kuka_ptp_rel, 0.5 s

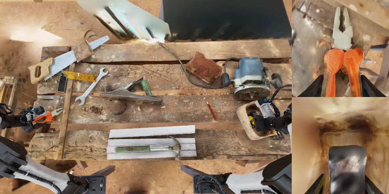R joints -42 106 72 -50 -9 -52, 282 -529 60, 19 5 -98, 19 -98 -1, 56. L joints 48 132 96 -65 25 113, 311 552 14, 21 -40 -89, -89 -46 0, 63. Camera 161 16 924, 28 0 -96, -1 -100 0

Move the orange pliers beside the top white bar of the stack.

R: PTP_REL {A1 -0.02, A2 -2.36, A3 8.30, A4 -10.77, A5 0.00, A6 -0.02}
R: GRIP(56.0)
L: PTP_REL {A1 -1.39, A2 -11.72, A3 6.76, A4 -13.37, A5 1.78, A6 -1.55}
L: GRIP(21.4)
